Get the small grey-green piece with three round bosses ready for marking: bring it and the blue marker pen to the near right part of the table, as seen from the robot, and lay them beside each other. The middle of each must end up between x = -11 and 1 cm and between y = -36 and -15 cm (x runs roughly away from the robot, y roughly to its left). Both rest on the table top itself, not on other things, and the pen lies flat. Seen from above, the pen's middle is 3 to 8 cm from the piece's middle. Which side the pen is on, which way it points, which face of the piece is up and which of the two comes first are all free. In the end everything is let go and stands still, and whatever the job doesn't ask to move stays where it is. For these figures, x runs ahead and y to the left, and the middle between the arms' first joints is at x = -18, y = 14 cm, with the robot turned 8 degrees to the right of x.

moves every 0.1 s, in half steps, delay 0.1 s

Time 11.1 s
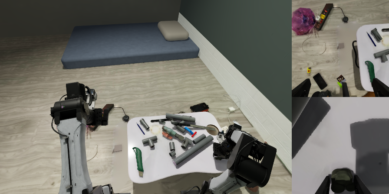C546 R609709334500600500597500474044 L447633346498588548600500503095

hold
hold
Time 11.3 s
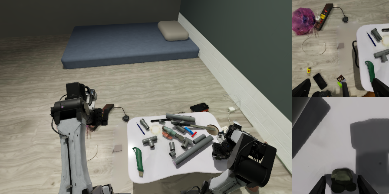C546 R609709334500600499597500474050 L447633346498588548600500503095

hold
R500488500
R500476498
R496448496498500502500
R496422496
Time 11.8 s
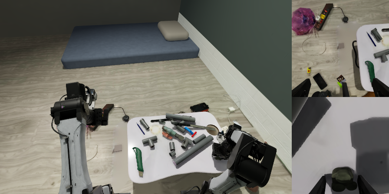C546 R609709333499600498597500475050 L447633346498588548600500503095

R486400503500496500500
R472394504502494500500
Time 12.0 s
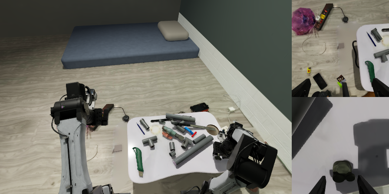C546 R609704334499600498597501475050 L447633346498588548600500503095

R428406518500486500500
R391418533502482500500
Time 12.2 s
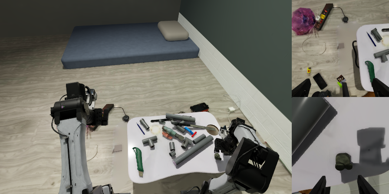C546 R607696335500600499597500478050 L447633346498588548600500503095

R360442545502478502493
R352460548504480500493
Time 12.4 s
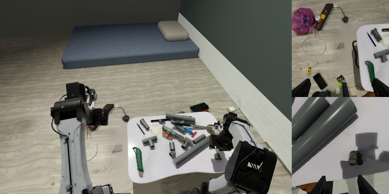C546 R598691339500600499599500487049 L447633346498588548600500503095

R350474550504480502492
R349482554506480502500
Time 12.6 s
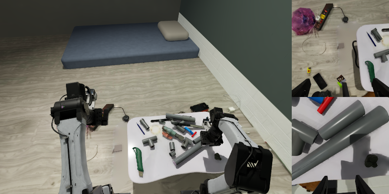C546 R585689343500600500600500498043 L447633346498588548600500503095

R351488560506480502494
R349492562504480502500
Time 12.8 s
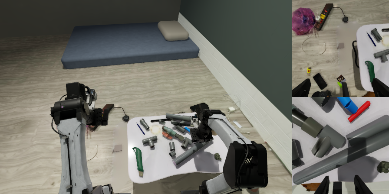C546 R572688347500600500600500508039 L447633346498588548600500503095

R346492566506478502494
R346490566508476503500
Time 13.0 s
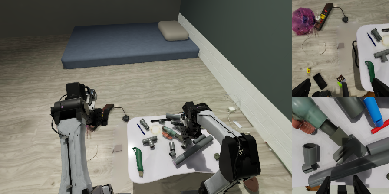C546 R559689352500600500598500517036 L447633346498588548600500503095

R351490562508476503494
R355490559506476502500
